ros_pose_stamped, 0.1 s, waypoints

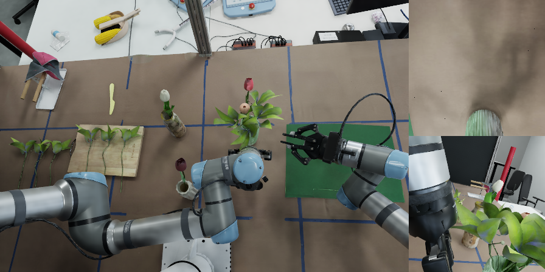R 447 -329 251, 37 88 -31, 91 -28 30, 22. L 434 -213 149, 41 -3 -91, 5 100 -1, 88. Camera 166 -193 1093, 33 15 -93, 3 -99 -15
right_pose: {position: {x: 0.4471, y: -0.3286, z: 0.2511}, orientation: {x: -0.594, y: -0.549, z: -0.534, w: 0.245}}
right_gripper: {position: 0.0220}
left_pose: {position: {x: 0.4342, y: -0.2129, z: 0.1489}, orientation: {x: 0.022, y: 0.977, z: -0.011, w: 0.211}}
left_gripper: {position: 0.0878}

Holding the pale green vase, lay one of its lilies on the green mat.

right_pose: {position: {x: 0.4475, y: -0.3292, z: 0.2512}, orientation: {x: -0.595, y: -0.546, z: -0.537, w: 0.243}}
right_gripper: {position: 0.0215}
left_pose: {position: {x: 0.4549, y: -0.2130, z: 0.0856}, orientation: {x: 0.025, y: 0.963, z: -0.012, w: 0.269}}
left_gripper: {position: 0.0877}
